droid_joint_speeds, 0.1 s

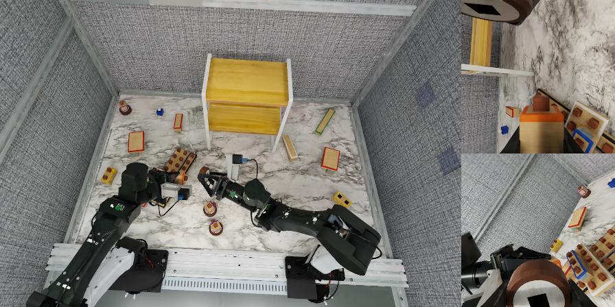R joints 56 89 36 53 -7 55, 236 82 222, 45 89 -1, 51 -27 -82, 51. L joints -15 45 34 -27 18 78, 244 182 174, 63 -50 -59, -69 -2 -72, 31. Camera -91 0 981, 48 0 -88, 4 -100 2

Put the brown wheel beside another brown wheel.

[0.01, 0.10, -0.08, 0.41, 0.05, 0.03, 0.89, 0.03, -0.05, -0.10, 0.12, 0.10, -0.14, 1.00]
